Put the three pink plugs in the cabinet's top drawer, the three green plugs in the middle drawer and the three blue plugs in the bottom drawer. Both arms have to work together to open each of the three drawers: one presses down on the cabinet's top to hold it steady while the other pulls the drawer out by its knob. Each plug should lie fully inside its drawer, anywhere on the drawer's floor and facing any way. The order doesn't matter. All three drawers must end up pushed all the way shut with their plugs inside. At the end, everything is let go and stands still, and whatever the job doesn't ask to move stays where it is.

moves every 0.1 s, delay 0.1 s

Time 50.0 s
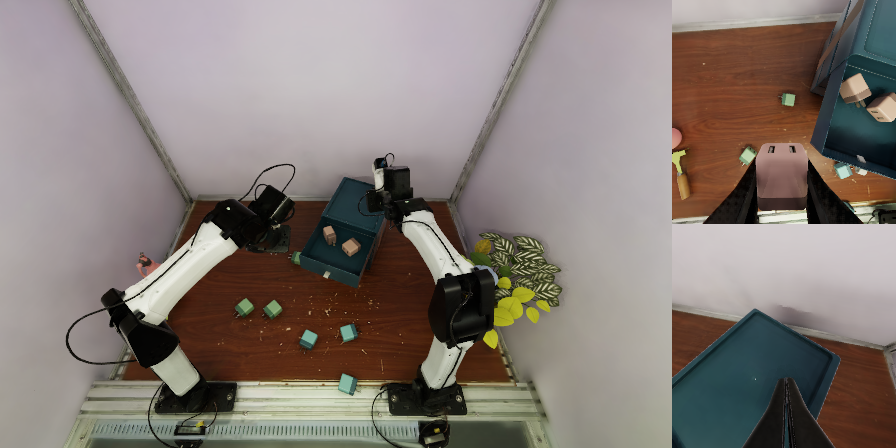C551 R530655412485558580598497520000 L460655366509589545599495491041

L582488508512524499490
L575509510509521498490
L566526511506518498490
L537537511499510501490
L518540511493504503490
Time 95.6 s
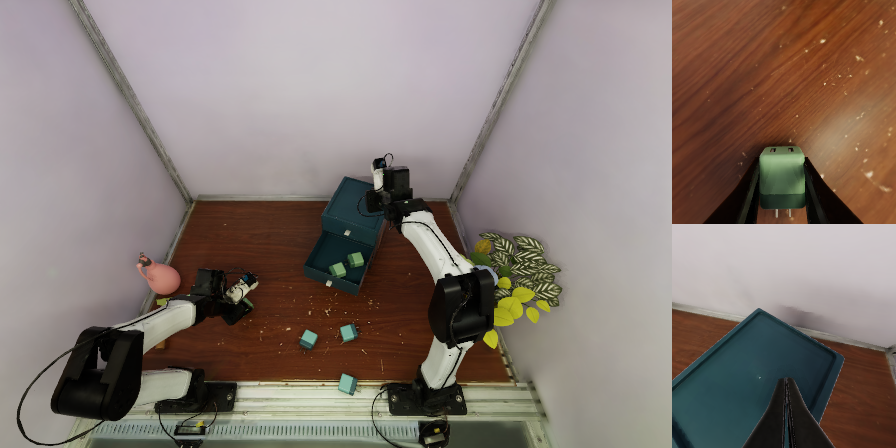C551 R529655412484557580598497521000 L427719348534588533574496433040

L499504495
L499504495
L499506492496500501490
L498507488494500501490
L496495483492499501490
L493482479490497500490
L498459487494485499490
L504438504500474499490
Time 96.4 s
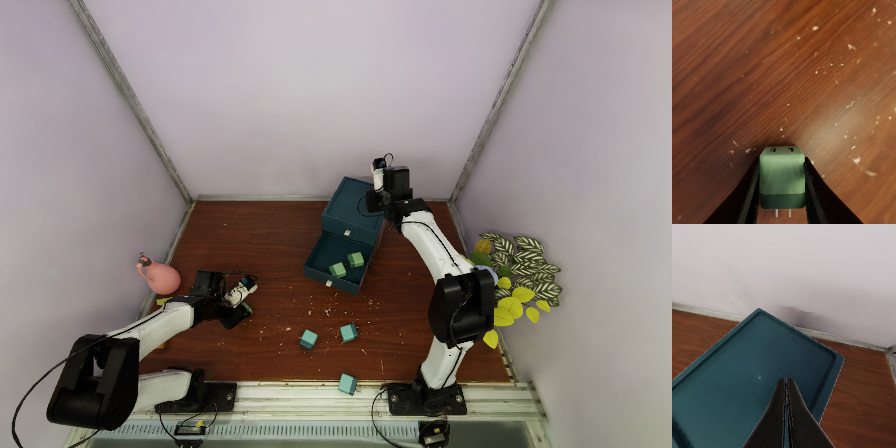C551 R529655412484557580598497521000 L426718343533590527575492434040

L520423526510466497490
L531420537515461495490
L539429539516459493490
L542435541517458492490
L544441542518458493490
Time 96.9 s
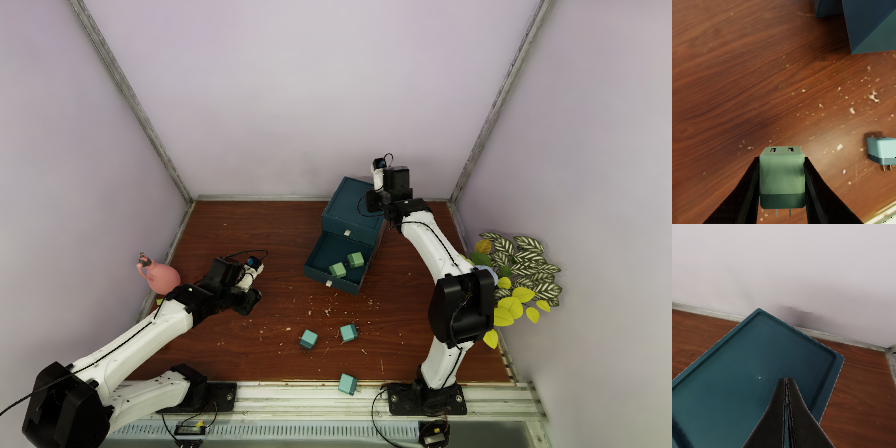C551 R529655412484557580598497521000 L439695348524587543590496457040

L544443541519458493490
L545445540520458494490
L545447539521459495490
L545453539521460498490
L543458536521462501490
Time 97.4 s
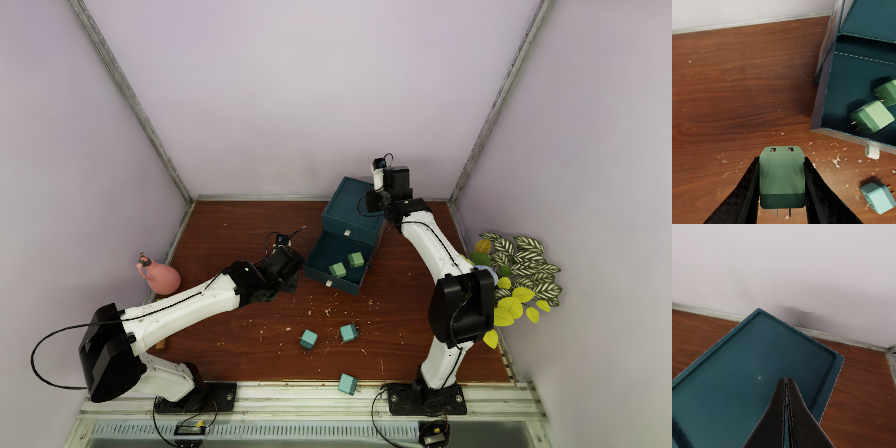C551 R529655412484557580598497521000 L463680358505578562600499494040

L543465537521464503490
L544470537521466505490
L541487539518471503490
L536503539515476501490
L516514529507485499490
